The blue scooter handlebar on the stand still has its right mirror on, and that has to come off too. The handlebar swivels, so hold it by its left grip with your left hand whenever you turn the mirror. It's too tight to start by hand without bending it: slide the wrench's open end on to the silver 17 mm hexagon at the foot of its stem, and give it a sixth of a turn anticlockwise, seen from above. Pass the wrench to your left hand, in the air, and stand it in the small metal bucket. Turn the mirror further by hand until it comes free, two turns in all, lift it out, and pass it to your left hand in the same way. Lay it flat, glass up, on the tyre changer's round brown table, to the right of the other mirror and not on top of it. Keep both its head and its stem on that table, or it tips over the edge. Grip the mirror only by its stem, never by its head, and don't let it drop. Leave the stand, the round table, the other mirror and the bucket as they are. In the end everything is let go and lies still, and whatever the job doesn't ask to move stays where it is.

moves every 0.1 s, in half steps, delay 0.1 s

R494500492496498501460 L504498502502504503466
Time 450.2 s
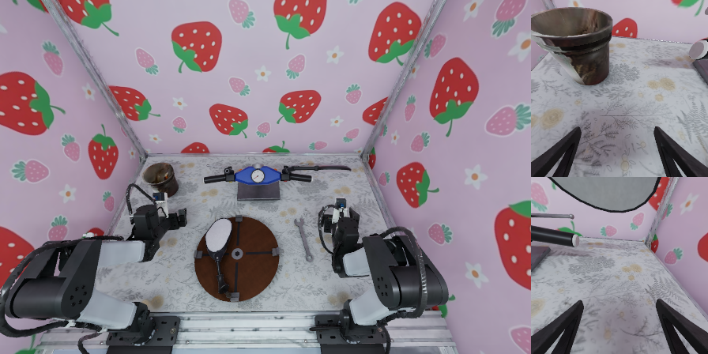C551 R569680356518529594598486486094 L408686361499554584600494506094

R486502483489496502460 L506496506503510505466
R470500462479492504464 L515490512506520513481
R456500445470490506485 L522482519509530518500
R444514427457486507492 L527474526516538523500
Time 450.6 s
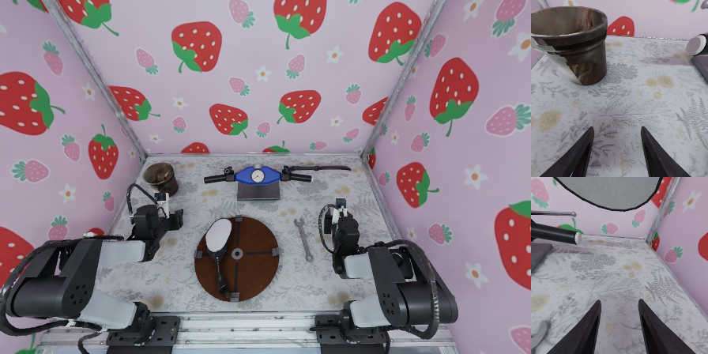C551 R565676353515533593598486490041 L410687361502555584600498499061

R442536416445486508500 L529464533519542526500
R464548432448492506500 L524464532521534520500
R466544434448492506500 L527460533521536520500
R462536429448492506500 L528460532522538522500
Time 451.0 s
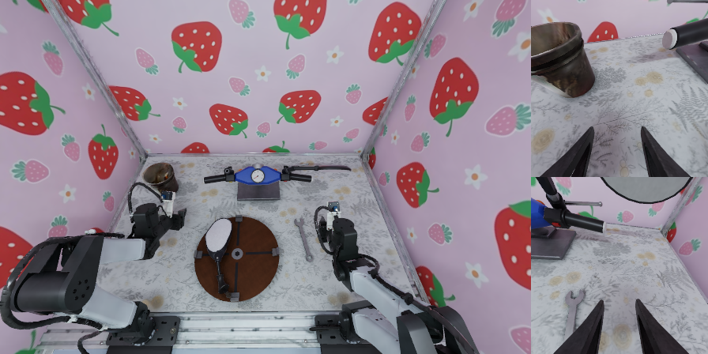C551 R558679343506552585599488500041 L413686363512552585598507482061

R464520442460492505500 L522462529519532518500
R462510439460492505500 L524462529521534520500
R461514430456492506500 L527462530520538523500
R466510441463494506500 L523466528517532518500
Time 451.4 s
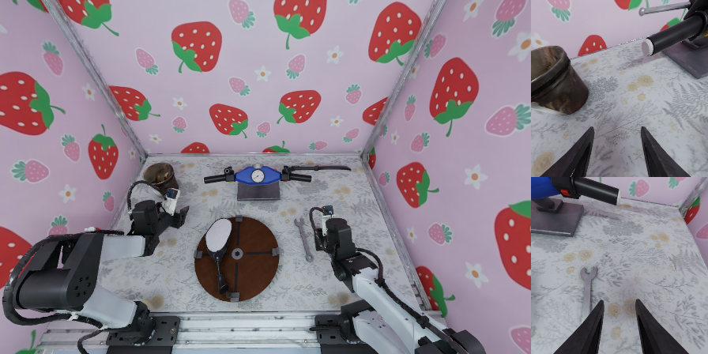C551 R551681334500567574599491509041 L416683366521548585593517468061

R462506436461494507500 L525466527518536519500
R459508428457492507500 L528472524516538521500
R464504440466494506500 L524482518512532518500
R469502443468494507500 L528480517512536518500
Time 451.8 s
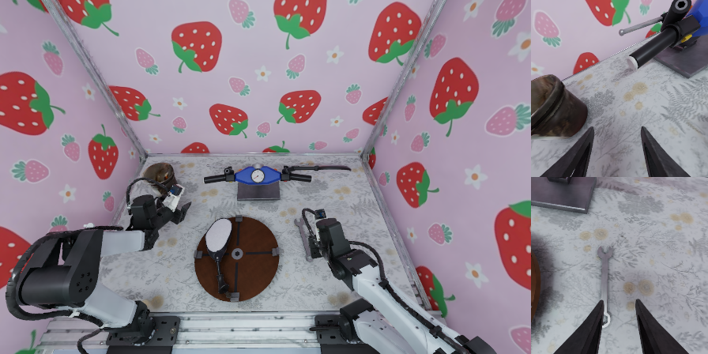C551 R544681326493579561599496516041 L419679370530544584585528455061

R471506442467496505500 L529478519514540522500
R474500455474496505500 L533474524515546526500
R481496467481498503500 L537474523516548528500
R493498478487502502500 L539476519515550526500
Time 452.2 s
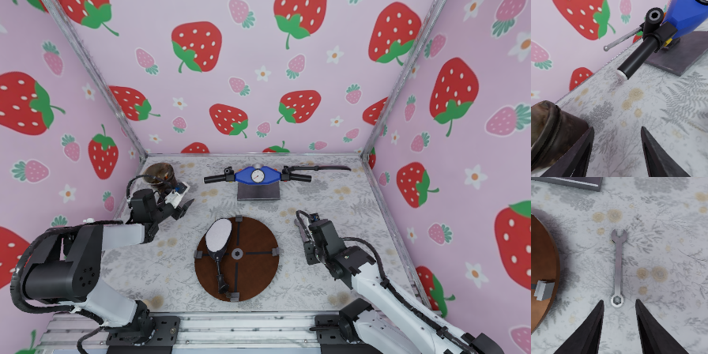C551 R540682320490585551598499520041 L423675374540543581572540443060

R497498485491502501500 L539482515513550527500
R497494492 L538484513513552527500
R497492495 L538484513513552527500
R496492498 L537486512512550526500
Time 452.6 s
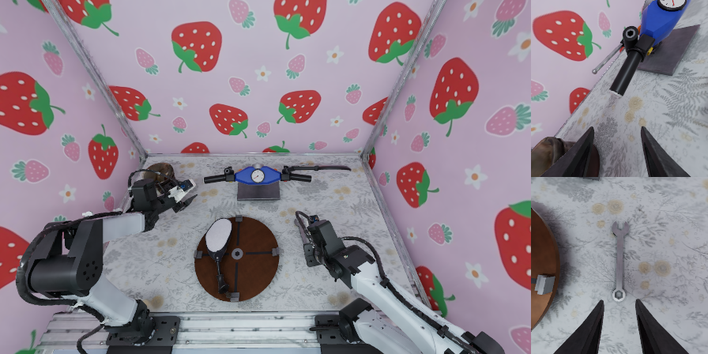C551 R540683318491587548598500519041 L428672378552543574551553433060

R496490498 L534490508511546524500
R497492499 L530494502508538519500
R497494499 L527498497504534517500
L526498495502530513500
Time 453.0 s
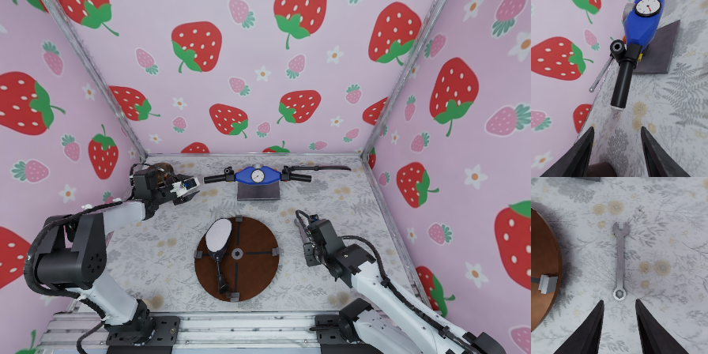C551 R540682318490587548598501519041 L431669381559545567532562429060

L523496499502528511500
L523496499504526509500
L525498498503526508500
L524498496502524506500
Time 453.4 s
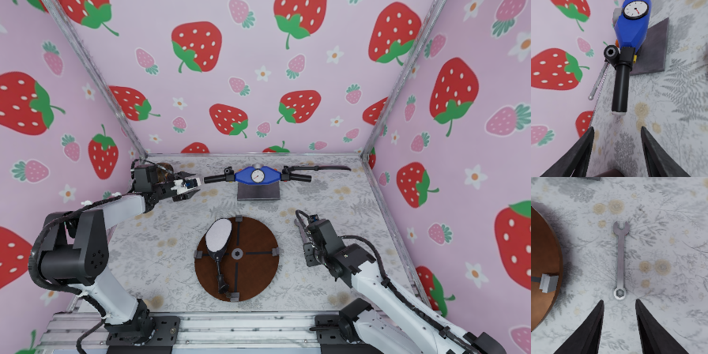C551 R540682318490587548598501519041 L432668382562547563522566428060

L523498494501520504500
L521498491498516501500
L518500491497512499500
L516500492498510497500
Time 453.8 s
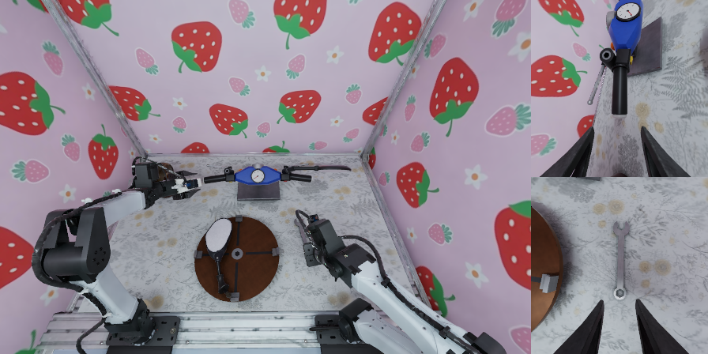C551 R540682318490587548598501519041 L433668382564549559515567428060

L517498493498508497500
L516498494498508497500
L514498496498506497500
L508496497
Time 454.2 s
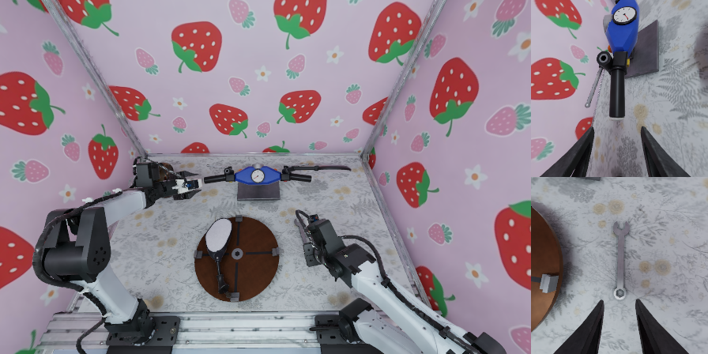C551 R540682318490587548598501519041 L434668382566549557513567427060

L503498498
hold
hold
hold
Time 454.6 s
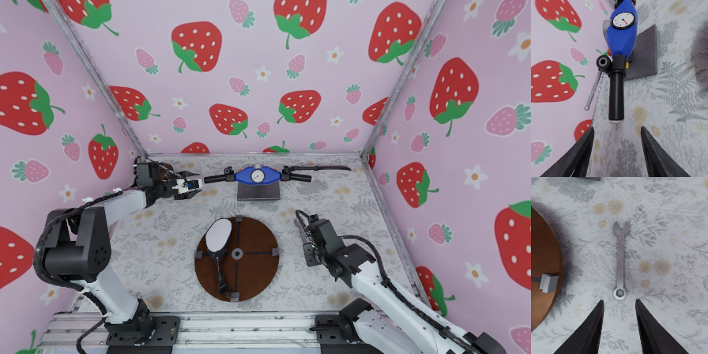C551 R540682318490587548598501519041 L435668381567549556513566426060

R497506524514500503500 L509498521506498501500
R493514548527502504500 L517496539510496501500
R489526570542504508500 L534506554512496499500
R492538578547506509500 L541514562512494499500
R495542575549506508500 L539520558509492499500
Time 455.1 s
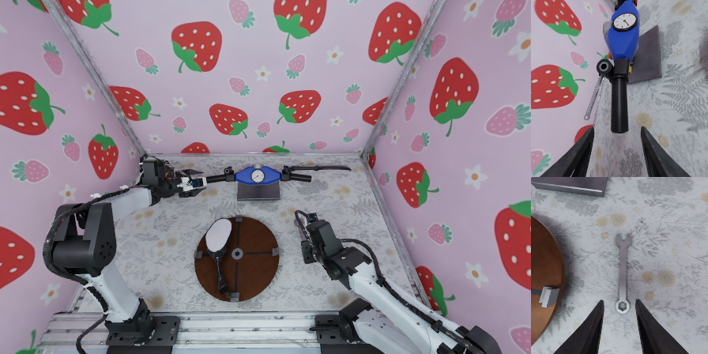C551 R537686324487581557598502519041 L441670386569547555512568428060

R497538574549506508500 L536520553507492500500
R502534557537506504500 L523512545506492501500
R507526539526504502500 L513506537504490499500
R508514526520504501500 L506502530504490499500
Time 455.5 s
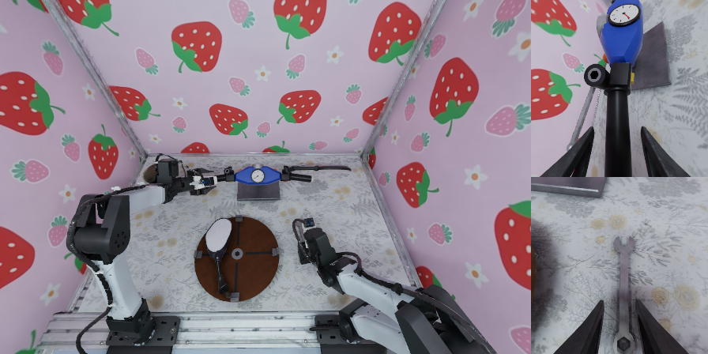C551 R536696329486574565598501519041 L447675391569547555511568428060

R511510517516504502500 L501500523504490499500
R514518503506504498500 L498502518503492501500
R515520497 L497500514503492501500
R516522492499504496500 L496500512503494501500
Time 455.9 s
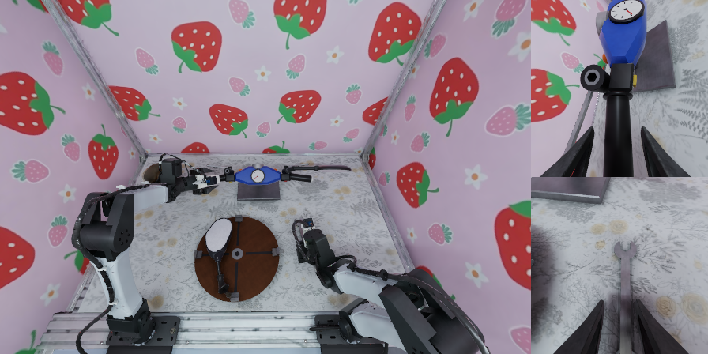C551 R536698332485571569598502519041 L449676392569547555512568427060

R516526487497502495500 L495500511503494501500
R517524486497502495500 L495502511501494502500
R513514491498502497460 L493500507503494501460
R511506495501502497460 L491496504503494501460
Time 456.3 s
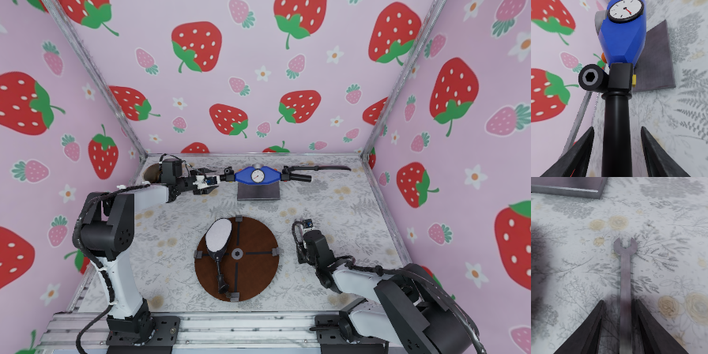C551 R536699331486572568598502519018 L449676392569547555512568427042

R511504498501502497483 L491496504503494501460
R516502494499504496488 L491496504501494502472
R513498498501504497488 L491496504501494502472
R511498498501502497488 L491496504501494502472
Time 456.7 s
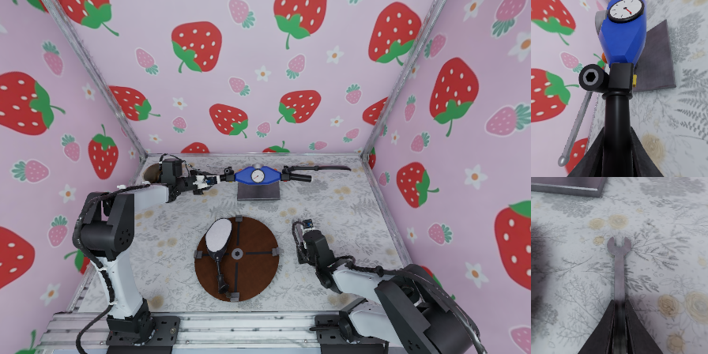C551 R536699331486572568598502519014 L449676392569547555512568427029

R512500499 L491496504501494502490
R510498501 L491496504501494502490
R510500501 L491496504501494502490
R510500501 L491496504501494502490
R510500501 L491496504
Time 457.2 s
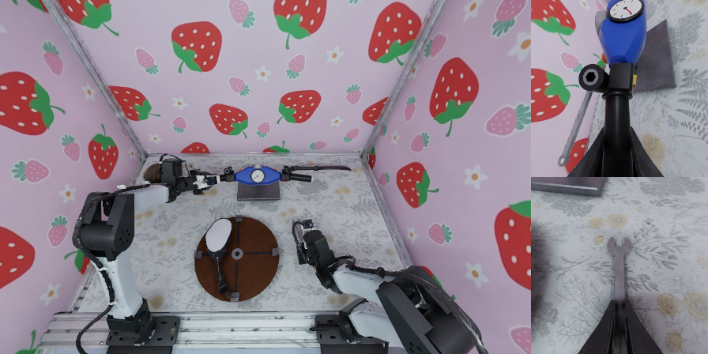C551 R536699330486572568598501519013 L449676392569547555512568427029

R507500500 L492496503
R506500498 L494496502
R503500498 L494496502
R503500498 L496496501
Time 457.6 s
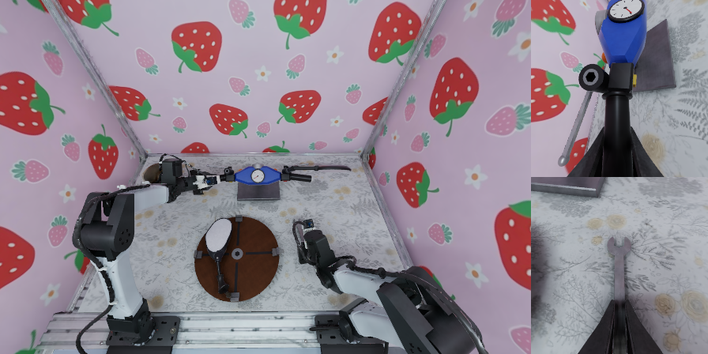C551 R537699331486572568598501519013 L449676392569547555512568427029

R503502498 L498496501
R503504498
R503504498
hold
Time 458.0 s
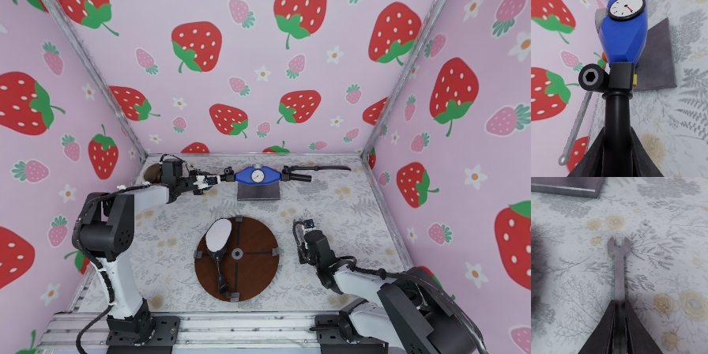C551 R537699330487572568598501518013 L449676392568547556512568428029

hold
hold
hold
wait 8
R497490499501502502490
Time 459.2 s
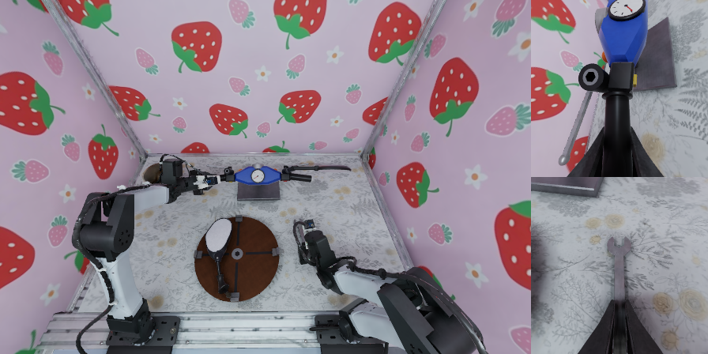C551 R537699331487572568598500518013 L449676392568547556512568428029

R496482501 L498500501
R486460504503510505490 L500500500
R479442509504520509490
R463424517507530514490
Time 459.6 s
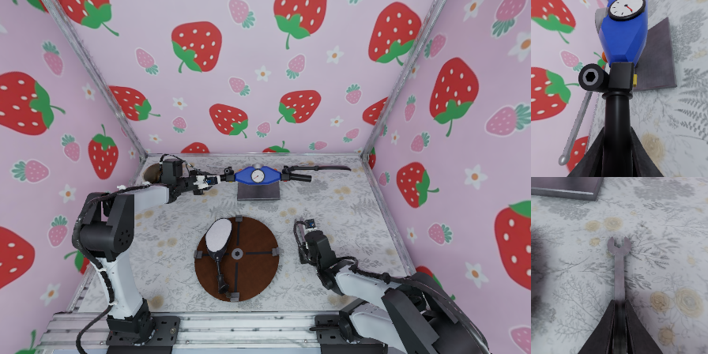C551 R537696331488571570599501515013 L449676392568547556512568428029

R457418522509540518490
R460424522509548521490
R465430523509554521490
R468436528508558519490
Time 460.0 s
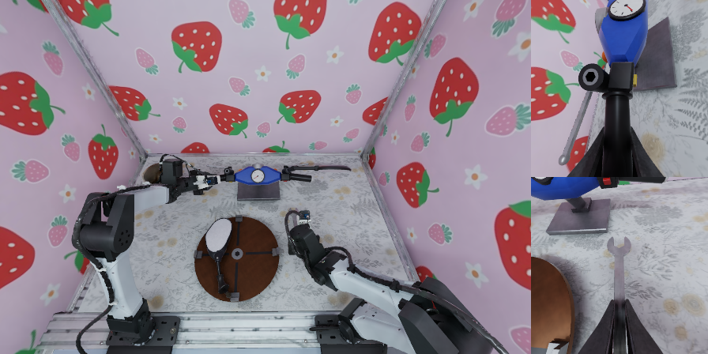C551 R527683335492564576599512500013 L449676392568547556513568428029

R468438531508558519490
R467438537511558519490
R468440538511558519490
R467446541512558518490
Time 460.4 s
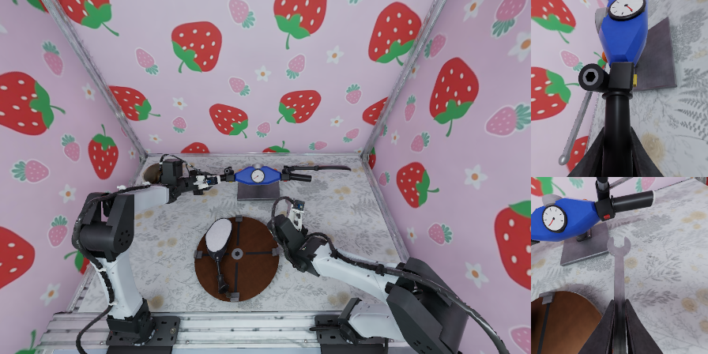C551 R518674342504561579594523477013 L449676392568547556513568428029

R467450541512556518490
R468454543513556516490
R470458544513554516490
R469462547512554514490
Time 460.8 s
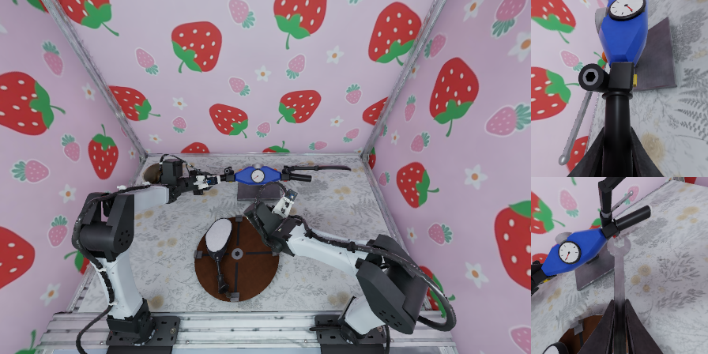C551 R508667352517557580582537457013 L449676392568547556513568428029

R469468547512554514490
R472472548511554512490
R476478543511552509490
R493486522507538503490
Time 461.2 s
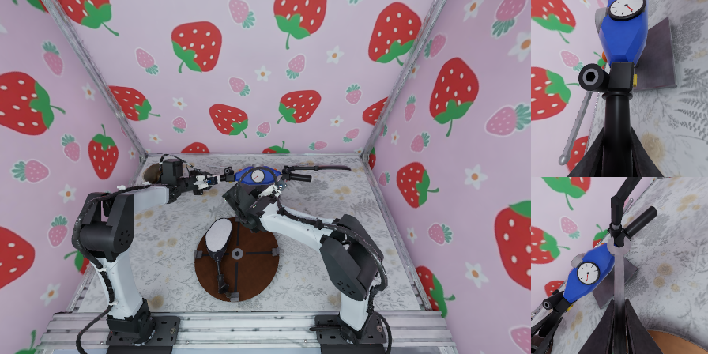C551 R498662364529556578563550441014 L449676392568547556513568428029

R503490515506534498490
R508492512504530495490
R502488521505530497490
R508492512503524493490
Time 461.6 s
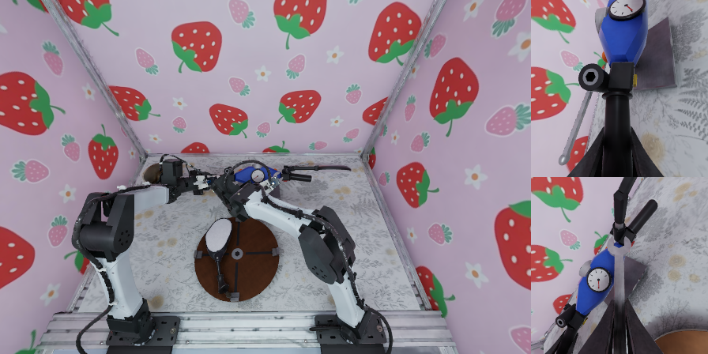C551 R494662370535556575551556435014 L449676392568547556513568428029

R518494505501520490490
R524496503500516486490
R526494507500516486490
R527496508500514486490
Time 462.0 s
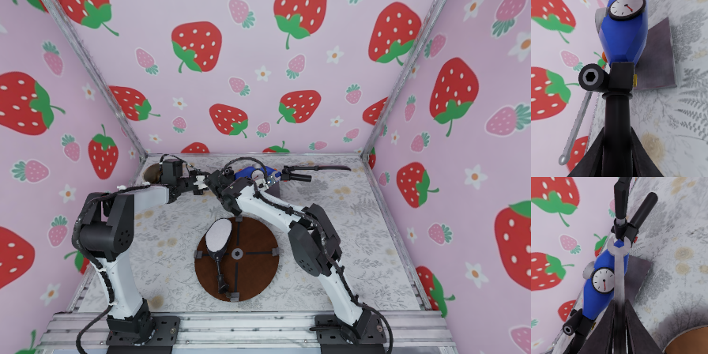C551 R492663373538556573544559432014 L449676392568547556513568428029

R526496507500512486490
R528496506500510486490
R529496504499508484490
R527494501499506484490
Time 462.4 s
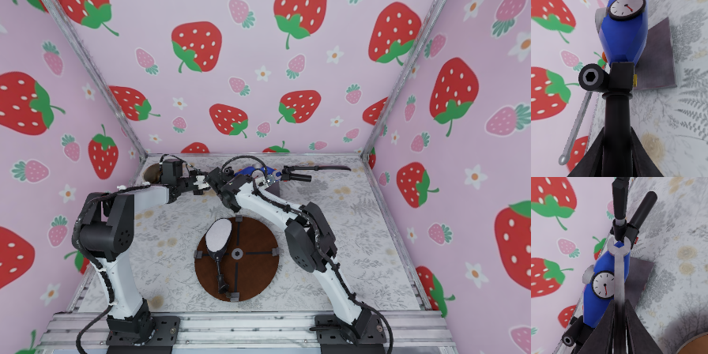C551 R493663375540556572541559431014 L449676392568547556513568428029

R525494498499504484490
R521492496499504484490
R519492492499504484490
R519492492499504484490
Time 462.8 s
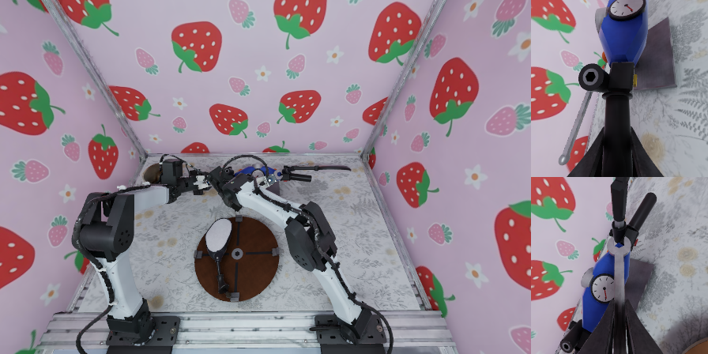C551 R494664376541556572541559430014 L449676392568547556513568428029

R519492492499504484490
R517492493498502487490
R514494493498502489490
R508496494498500494490
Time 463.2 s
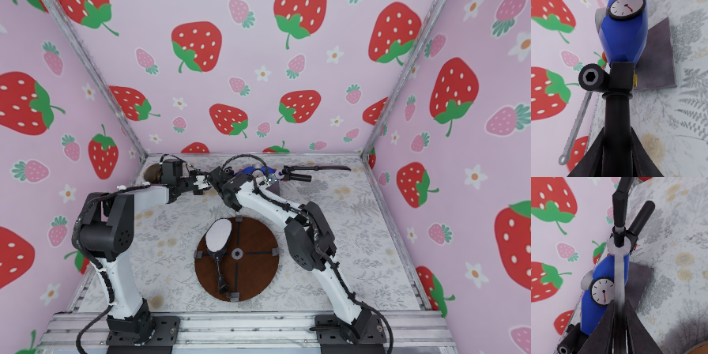C551 R496663375545554571543557430014 L449676392568547556513568428029

R505498497
hold
hold
hold
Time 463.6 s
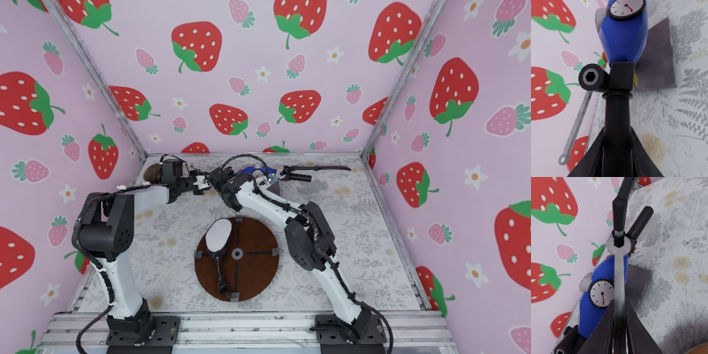C551 R496663375546553571544556430014 L449676392568547556513568428029

R504502502502500499490
R507504507
R511508512503500498490
R513508516505500497490
R512504514
R511498512
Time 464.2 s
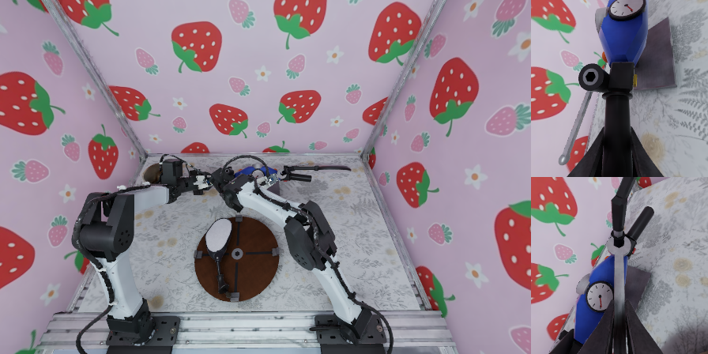C551 R498665376547552571545555430014 L449676392568547556513568428029

R508494512
R507494510
R506492508
R505492504
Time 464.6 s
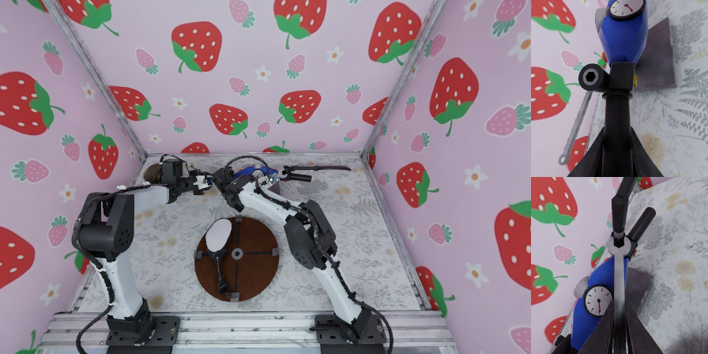C551 R499665378547551572545556430014 L449676392568547556513568428029

R504492502
R503492501
R503490501
R501488502
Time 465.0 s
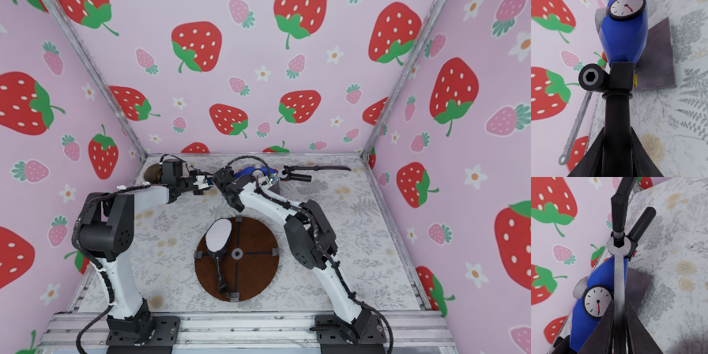C551 R499666378547551572546555430014 L449676392568547556513568428029

R501486502
R501484502
R501484502
R500486500
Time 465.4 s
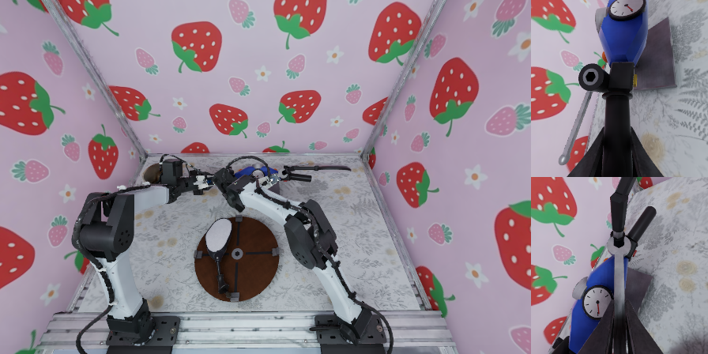C551 R499666378547551572545556431014 L449676392568547556513568428029

R500492500
hold
hold
hold
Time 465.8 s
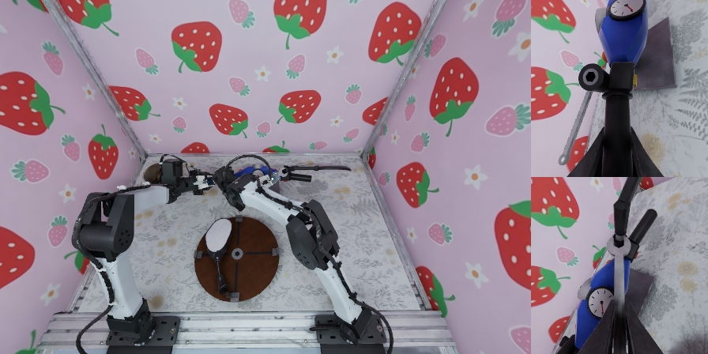C551 R499664378547551572545557431014 L449676392568547556513568428029

R507504503
R514504507498502501490
R518504512499504503490
R517500515501506504490
R514498510499500503490
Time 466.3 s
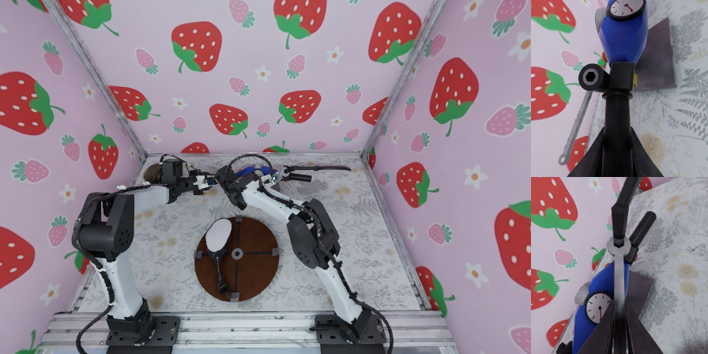C551 R501664379548551572544557430014 L449676392568547556513568428029

R514496510500496500490
R521494513
R526492517
R523498502503484493490
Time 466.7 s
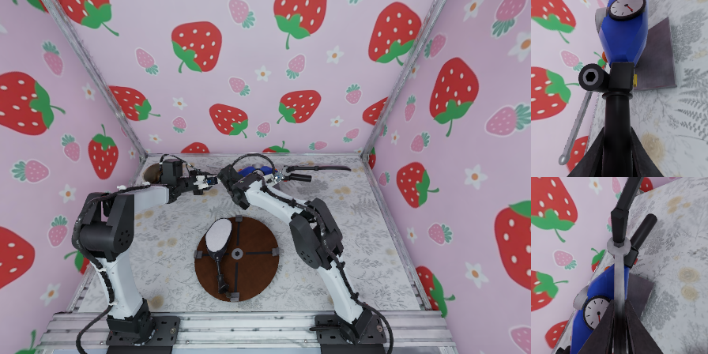C551 R504664380548550572545557431014 L449676392568547556513568428029

R519506485506470484490
R523512480511460476490
R525516483512458471490
R529520486512458463490
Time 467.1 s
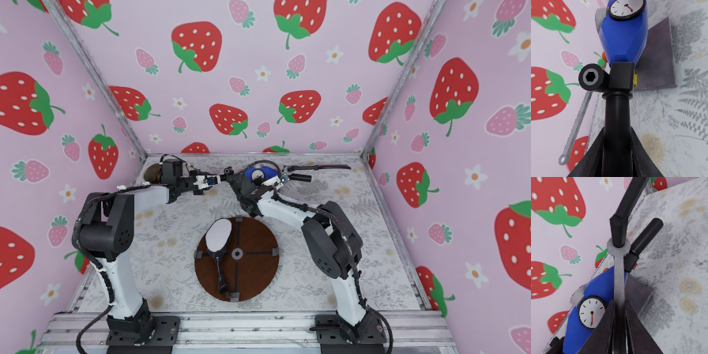C551 R507666377536544582560556444014 L449676392568547556513568428029

R530520487513458462490
R534520489512456461490
R535520491512456461490
R537518494514456459490
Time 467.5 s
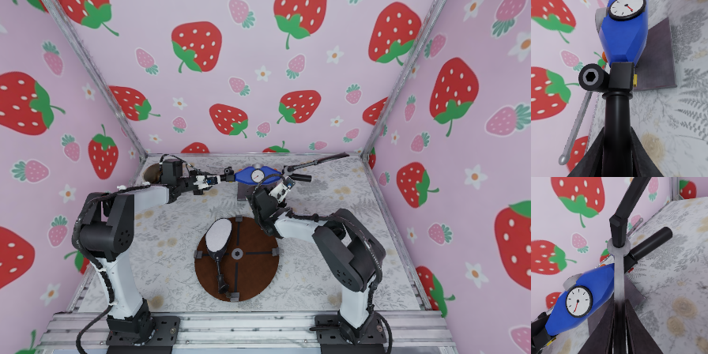C551 R512669374521534592580549464014 L449676392568547556513568428029

R539516498515456461490
R540514499515454461490
R543514503515454461490
R544512504515454461490
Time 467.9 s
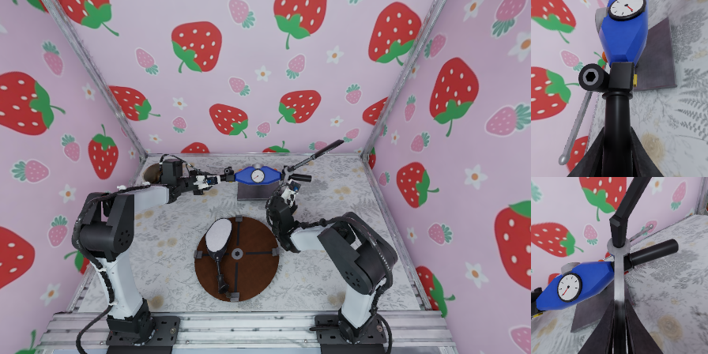C551 R518672372504526597592537487014 L449676392568547556513568428029

R543510507517454460490
R532506508512466471490
R529504512513468472490
R529504512512470475490
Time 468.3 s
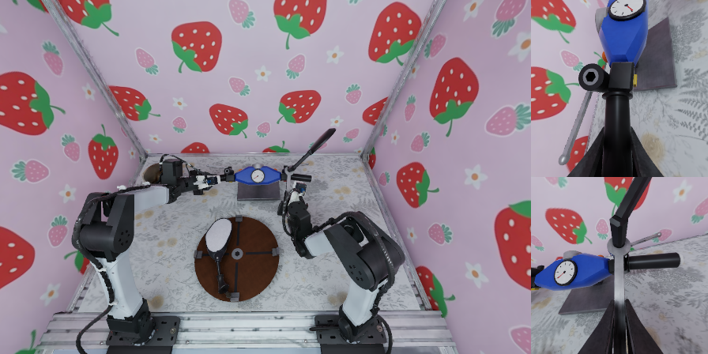C551 R523673372488521597597524506014 L449676392568547556513568428029

R528504513512470475490
R521502513511478483490
R518502512510482486490
R516502513509482489490
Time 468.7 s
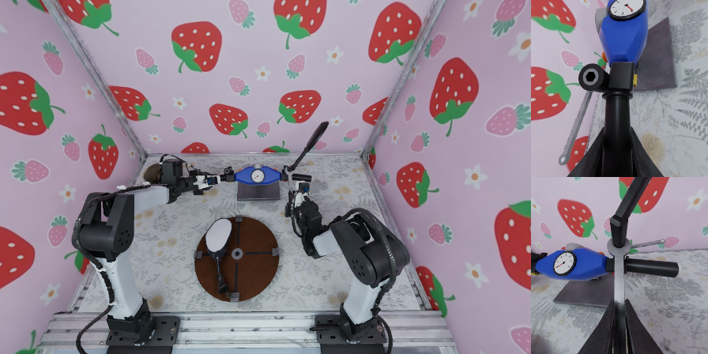C551 R526674372478520596597514519014 L449676392568547556513568428029

R519502514511480488490
R519502514511478488490
R519502514511480488490
R512502511509486492490
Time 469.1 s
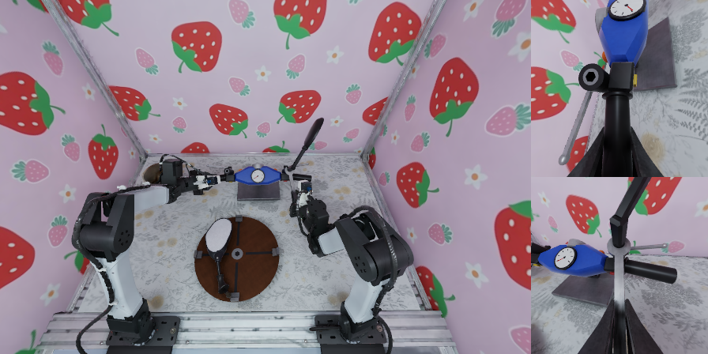C551 R529674373470520593595507529014 L449676392568547556513568428029

R507502510508490497490
R504502509507494500490
R502502511507496500490
R502502511507498500490
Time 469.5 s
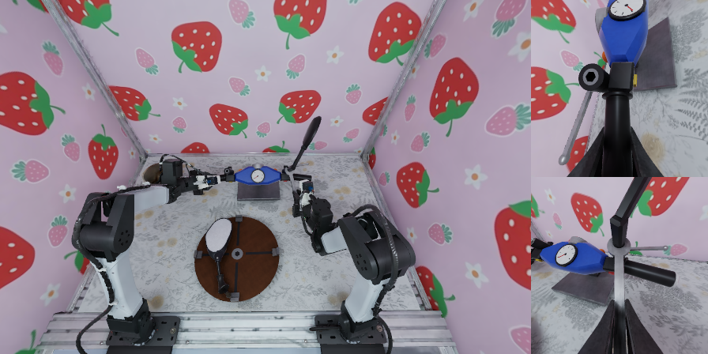C551 R530674373468520593595506532014 L449676392568547556513568428029

R501502509507498500490
R501500509
R503500508
R502500506
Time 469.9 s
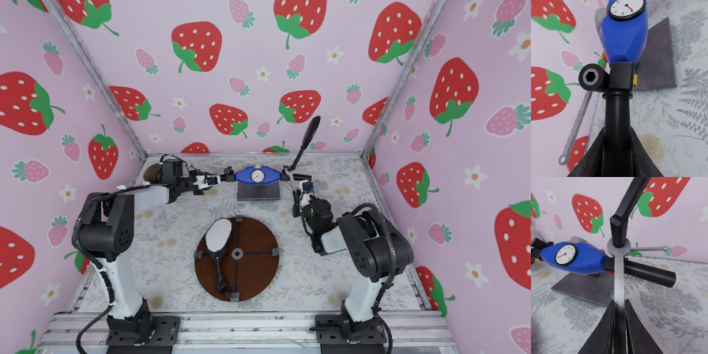C551 R530674373468519593595505532014 L449676392568547556513568428029

R496500505503504505490
R490500499499510510490
R487508487497518514490
R485516474496522515490
